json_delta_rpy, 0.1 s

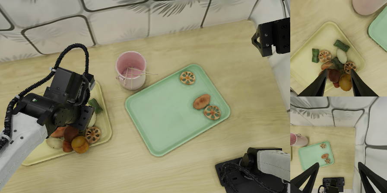R 282 -371 305, 48 -2 -88, -1 -100 2, 94. L 278 138 88, 21 -11 -97, -60 -80 -4, 53. Camera 57 -3 797, 30 -8 -95, -25 -97 0

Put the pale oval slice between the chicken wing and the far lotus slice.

{"left": {"position": {"x": 0.1, "y": -0.1, "z": 0.3}, "grip": 0.56}}
